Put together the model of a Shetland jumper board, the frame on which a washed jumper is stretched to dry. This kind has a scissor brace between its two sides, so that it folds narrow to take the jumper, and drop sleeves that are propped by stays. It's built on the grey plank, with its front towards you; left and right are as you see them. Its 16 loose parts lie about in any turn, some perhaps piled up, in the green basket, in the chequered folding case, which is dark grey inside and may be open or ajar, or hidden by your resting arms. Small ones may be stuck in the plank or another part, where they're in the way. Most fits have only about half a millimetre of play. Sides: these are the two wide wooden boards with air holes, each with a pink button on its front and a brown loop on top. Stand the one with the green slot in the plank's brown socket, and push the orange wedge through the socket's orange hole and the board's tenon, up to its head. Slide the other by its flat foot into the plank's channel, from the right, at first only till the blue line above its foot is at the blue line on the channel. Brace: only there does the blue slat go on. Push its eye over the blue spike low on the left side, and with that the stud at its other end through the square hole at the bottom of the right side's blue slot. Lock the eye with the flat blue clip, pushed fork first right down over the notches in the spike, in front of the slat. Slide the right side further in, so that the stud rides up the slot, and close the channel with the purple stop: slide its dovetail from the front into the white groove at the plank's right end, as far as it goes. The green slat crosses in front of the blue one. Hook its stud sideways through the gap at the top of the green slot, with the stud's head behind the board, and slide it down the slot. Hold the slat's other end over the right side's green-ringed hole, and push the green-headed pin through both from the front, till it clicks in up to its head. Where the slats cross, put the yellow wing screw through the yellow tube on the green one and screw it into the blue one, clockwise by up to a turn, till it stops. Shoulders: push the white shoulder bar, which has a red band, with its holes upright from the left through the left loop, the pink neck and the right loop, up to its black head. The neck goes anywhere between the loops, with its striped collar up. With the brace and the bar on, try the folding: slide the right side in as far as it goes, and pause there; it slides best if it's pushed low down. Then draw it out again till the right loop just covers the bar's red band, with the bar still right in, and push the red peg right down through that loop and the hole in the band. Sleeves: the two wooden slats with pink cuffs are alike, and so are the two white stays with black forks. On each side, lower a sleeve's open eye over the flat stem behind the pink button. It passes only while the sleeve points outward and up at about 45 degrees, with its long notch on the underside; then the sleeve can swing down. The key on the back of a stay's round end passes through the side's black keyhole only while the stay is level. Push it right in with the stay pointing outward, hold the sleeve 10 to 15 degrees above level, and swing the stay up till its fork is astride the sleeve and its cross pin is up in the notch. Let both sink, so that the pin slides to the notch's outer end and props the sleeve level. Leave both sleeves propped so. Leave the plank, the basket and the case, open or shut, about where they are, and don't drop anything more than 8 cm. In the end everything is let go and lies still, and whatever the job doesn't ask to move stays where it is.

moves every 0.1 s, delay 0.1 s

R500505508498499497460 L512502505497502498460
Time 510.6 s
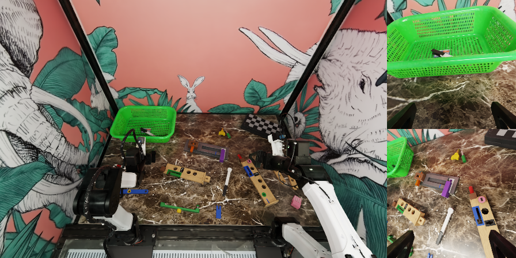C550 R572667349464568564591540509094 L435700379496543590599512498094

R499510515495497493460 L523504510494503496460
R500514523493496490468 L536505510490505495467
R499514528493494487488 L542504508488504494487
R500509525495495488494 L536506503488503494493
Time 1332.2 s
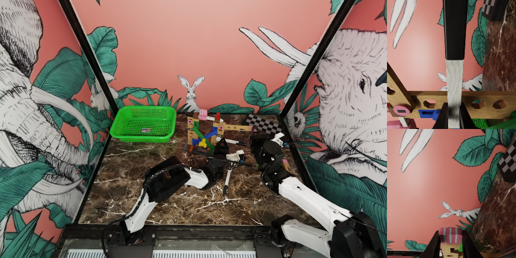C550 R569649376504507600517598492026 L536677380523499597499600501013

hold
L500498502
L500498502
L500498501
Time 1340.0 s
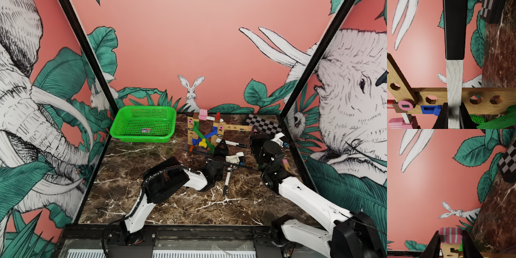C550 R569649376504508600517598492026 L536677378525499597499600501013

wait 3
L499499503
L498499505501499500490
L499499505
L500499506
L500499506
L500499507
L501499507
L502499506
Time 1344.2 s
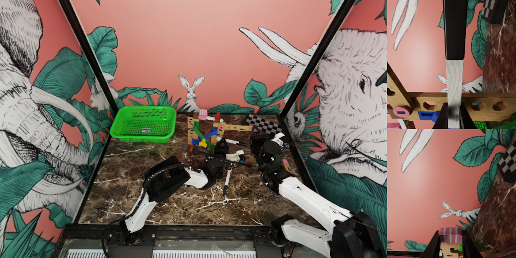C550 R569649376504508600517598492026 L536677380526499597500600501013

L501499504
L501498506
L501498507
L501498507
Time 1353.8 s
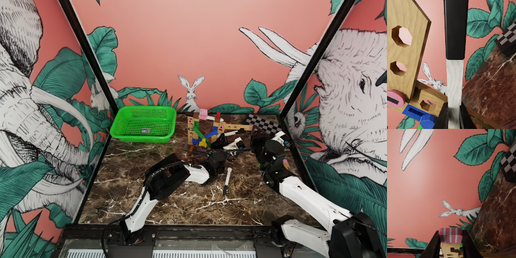C550 R569649377501507600518598493026 L538675385522498598556582489013

L501500498
L501499498
L501500498
L501500498
L501500498
hold
L501500498
hold
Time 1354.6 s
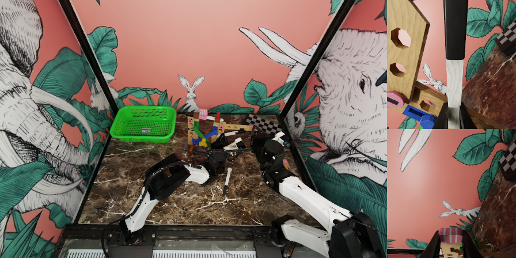C550 R569650377501508600517598492026 L538675385522497598555583490013

hold
hold
hold
R501499502500499499490
R501500503500497499490
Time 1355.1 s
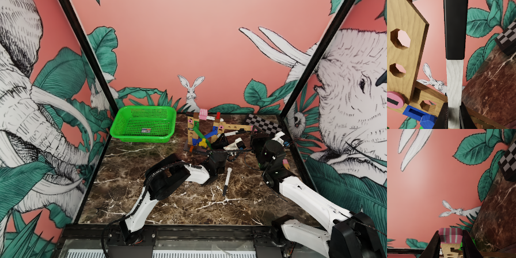C550 R569650377501508600517598492026 L538675385522497598555583490013

R501500503
R499500502
R499500502
R498500501
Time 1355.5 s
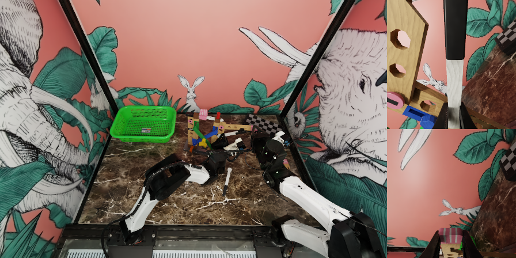C550 R569649377499508600518598493026 L538675385522497598555583490013

hold
hold
hold
L499499501499500497490
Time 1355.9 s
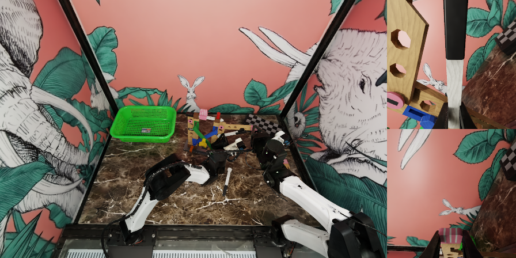C550 R569650377499508600518598493026 L538675385522497598555583490013

L499499501499500496490
L499499501499500494490
L499498500498501492490
L498498501498501491490
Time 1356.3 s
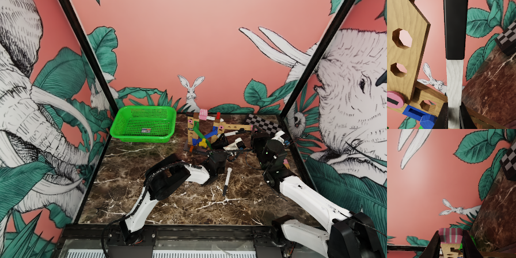C550 R569650377498508600518598493026 L538675385522497598556582490013

L498498501498501491490
L498498501498501492490
L498499501498501494490
L498499501499501495490
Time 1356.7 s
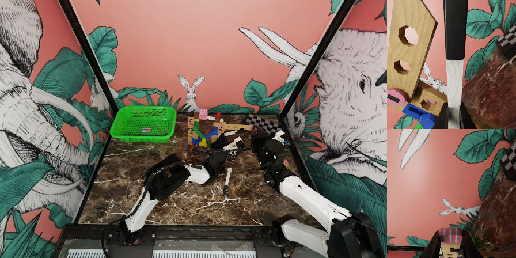C550 R569650377498508600518598493026 L538674385521497598560579489013

L499499501499501496490
L499499501499501496490
L499499501499501496490
L499499501499501497490
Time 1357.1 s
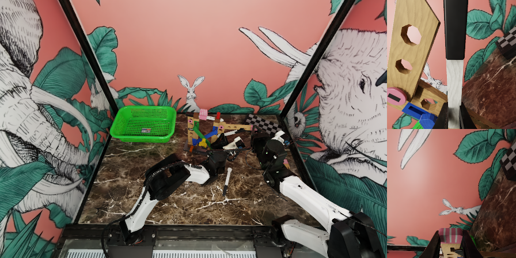C550 R569650377498508600518598493026 L538674385521497598561578489013

L500499500499501497490
L501499499499501497490
L501499499499501496490
L500499499499501495490
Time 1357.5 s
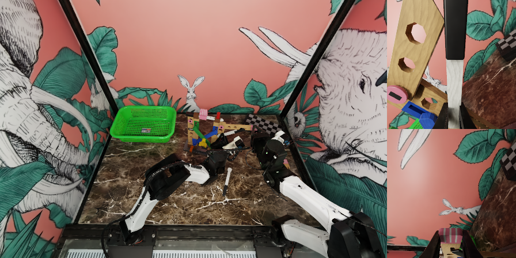C550 R569650377498508600518598493026 L538674385521497598564576489013

L500499499499501495490
L499499499499501493490
L498498500498501492490
L497498501498501490490
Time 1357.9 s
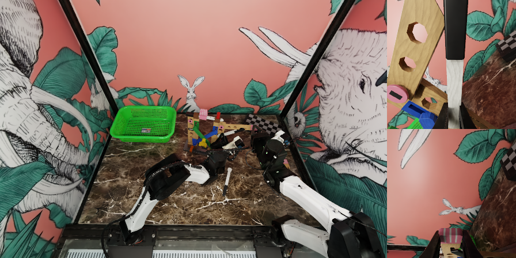C550 R569649377498508600518598493026 L538674385521497598565575489013

L497499501498501490490
L497498501498501491490
L497498501498501491490
L497498501498501491490
L498498501498501491490
L497498501498501491490
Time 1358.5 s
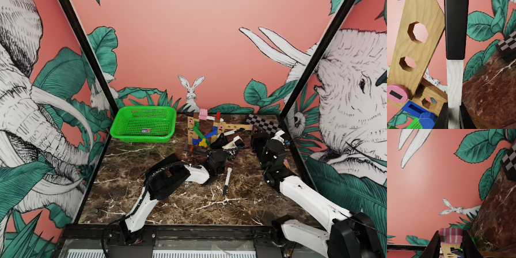C550 R569649377498507600518598493026 L538674385521497598566575488013

L498499500498501492490
L498499500499501494490
L498499500499500495490
hold
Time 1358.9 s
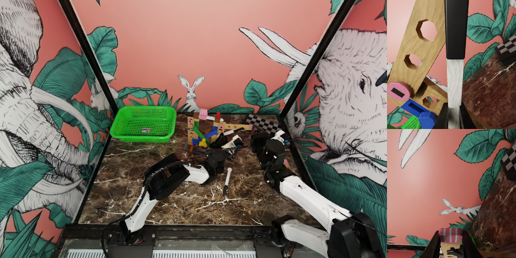C550 R569649377498507600518598493026 L537674385522497598569571487013

hold
hold
R501501500500501500517
R501501500500501500517
R501501500500501500515
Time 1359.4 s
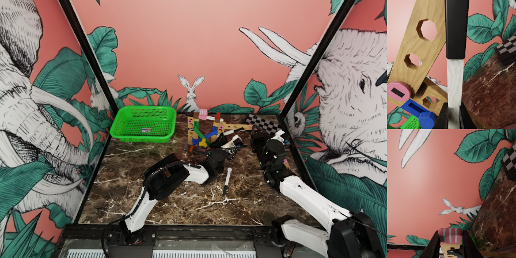C550 R569649377498507600518598493034 L537674385522497597571569486013

R502502500 L499500500501499503490
R502503500 L500500500501499504490
R502503500 L500500500501499504490
R501503496 L499500500501499504490
R500503492499500499500 L499500500501499504490
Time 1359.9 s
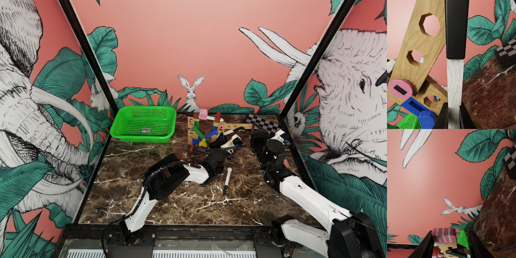C550 R569648377497506600517598494042 L537674385522497598573567486013

R500503486 L499500500501499504490
R500502480 L500500500501499504490
R500502483 L499500500501499503490
R500501485
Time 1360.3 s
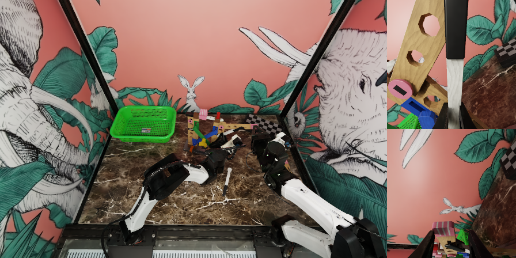C550 R569649374498508600518598492042 L537674385522497597573567486013

R499496487
R498493486503499501500
R498490489504499501500
R499490491504499501500 L502501500501500505490
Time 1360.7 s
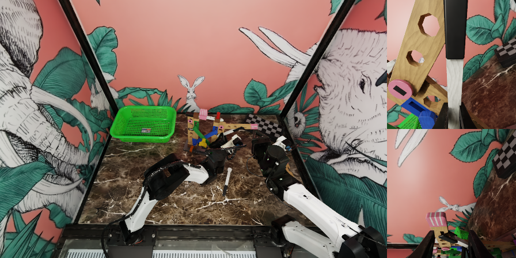C550 R569651370499511599519598489042 L537674385522497597572568486013

R499491491504499501500 L503501499501500506490
R498491491504498501500 L503501499501500506490
R498490493504498502500 L504501498502500507490
R498490495504498502500 L504501498502500508490
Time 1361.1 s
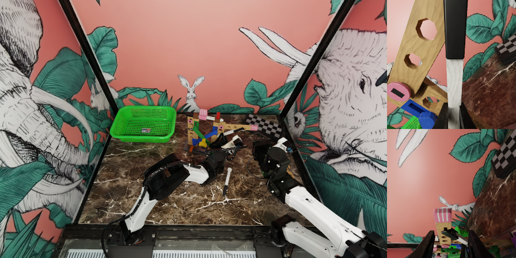C550 R570651368499511599520597489042 L537674385522497597568572487013

R498491497504498502500 L504501498502500508490
R497490497505498501500 L504501498502500508490
R497489497505498502500 L504501498502500508490
R497489498505498501500 L504501499502500508490
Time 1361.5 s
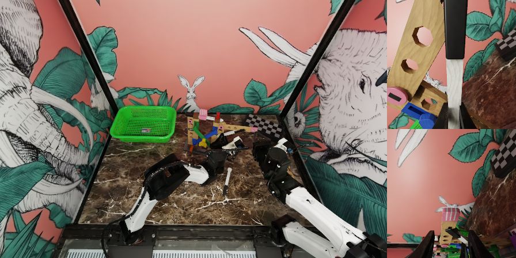C550 R570652368499512599519597489042 L537674385523497597562577488013

R497489499505498501500 L504502499502500508490
R497493499503499501500 L504502499502500508490
R498496500 L504501499502500506490
L504500499501500504490
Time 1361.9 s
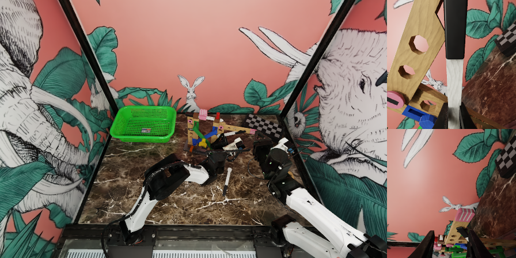C550 R569649367498508600518598492042 L537674385523497597556582489013

L504500499
L504500499
L504500499
L504500499
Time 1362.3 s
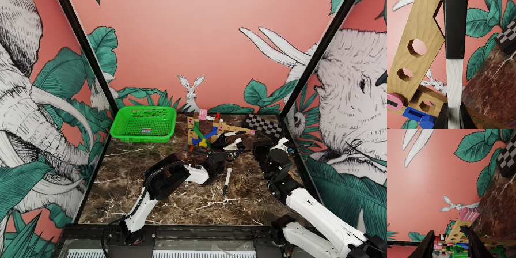C550 R569649367498508600518598493042 L537675385523497597553584490013

L504500499
L503500500
L502500500
hold
